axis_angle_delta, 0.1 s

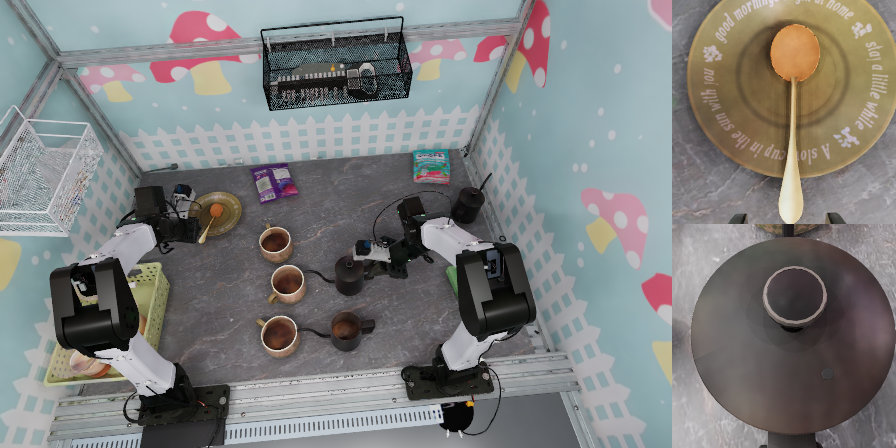R 270 -158 80, -1 64 -77, 100 0 -1, 17. L 440 321 93, 56 -12 -82, -24 -97 -1, 35. Camera -137 -48 933, 55 -3 -84, -8 -100 -2

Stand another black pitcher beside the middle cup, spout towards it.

right position: 0.2 0.0 -1.6; rotation: -0.22 -0.97 0.11 0.5; gripper: 0.0
left position: 0.0 0.0 0.0; gripper: 3.6
